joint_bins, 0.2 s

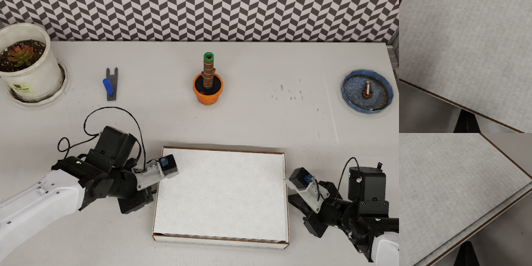R joints -1 67 21 -12 -36 -43, 246 -211 46, 44 58 -69, 79 -61 0, 0. L joints -27 88 48 -27 19 39, 266 108 50, 17 -46 -87, -94 -34 0, 0. Camera -1 -5 851, 46 1 -89, 1 -100 0

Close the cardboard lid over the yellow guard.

128 126 127 128 132 131 0 133 128 127 130 135 135 0
